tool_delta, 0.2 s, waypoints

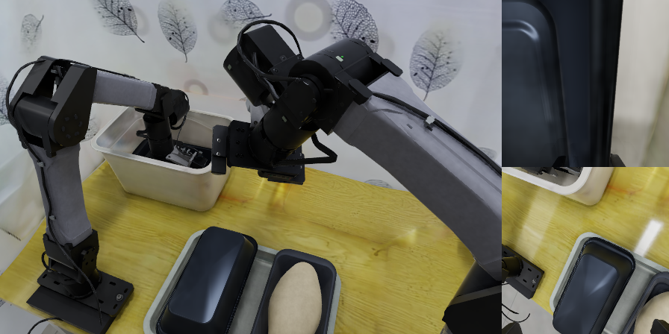R -9 374 369, -35 86 36, 94 32 13, 91. L -223 648 617, -2 100 -4, -29 -4 -96, 28. Camera 692, 0 70 71, 100 0 0

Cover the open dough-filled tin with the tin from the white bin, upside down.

R500500500500500500501 L500500501499500499481
